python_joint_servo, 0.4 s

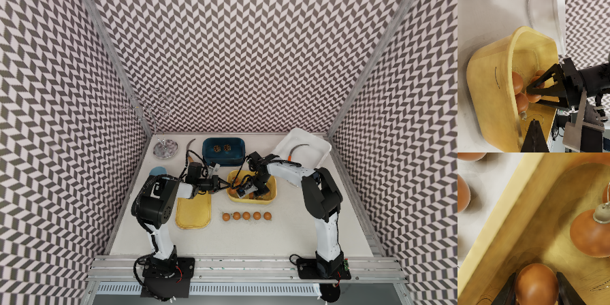R joints 34 121 89 -57 -15 -86, 308 -47 29, -14 23 -96, 87 50 -1, 36. L joints -13 107 43 24 60 -41, 336 74 76, 16 -94 -31, -17 -34 92, 0. Camera -111 64 882, 63 1 -78, 1 -100 0
right.servo_j([0.585, 2.104, 1.558, -0.999, -0.270, -1.503])
right.gripper.move(0.036)
left.servo_j([-0.234, 1.859, 0.756, 0.422, 1.055, -0.717])
left.gripper.move(0.000)

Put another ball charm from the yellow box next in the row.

right.servo_j([0.567, 2.064, 1.694, -1.182, -0.271, -1.522])
right.gripper.move(0.031)
left.servo_j([-0.233, 1.865, 0.754, 0.376, 1.038, -0.701])
